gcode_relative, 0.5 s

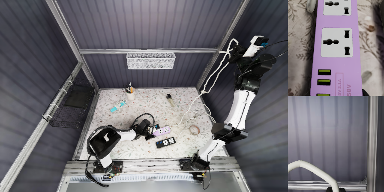R 481 -471 623, 95 4 30, 5 -100 -2, 8. L 225 -33 26, 17 -66 -73, -97 -24 0, 49. Camera -86 49 912, 63 -1 -78, -2 -100 -1

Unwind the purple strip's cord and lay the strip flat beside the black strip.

T1 G91 G1 X7.5 Y1.9 Z-54.5 A-6.5 B7.9 C0.6 S0.0
T2 G91 G1 X0.1 Y-0.4 Z0.4 A0.0 B0.0 C0.0 S9.6
